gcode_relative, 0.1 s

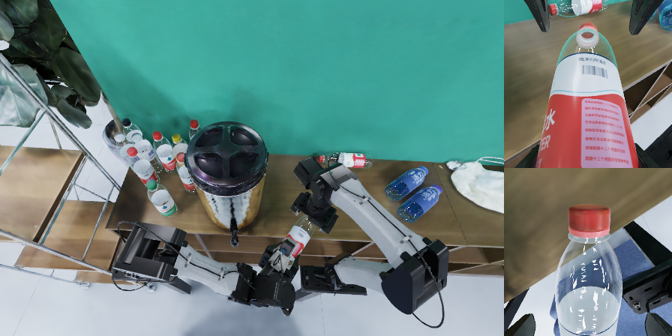R 149 -214 432, -5 0 -100, -56 -83 3, 82. L 61 -153 385, 73 -55 -40, -57 -82 8, 61. Camera -130 -30 1155, 54 1 -84, 5 -100 2

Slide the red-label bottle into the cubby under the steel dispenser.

T1 G91 G1 X8.8 Y-4.3 Z1.0 A-0.5 B-0.5 C3.3 S83.0
T2 G91 G1 X-9.3 Y8.2 Z-6.2 A0.0 B0.0 C0.0 S59.1
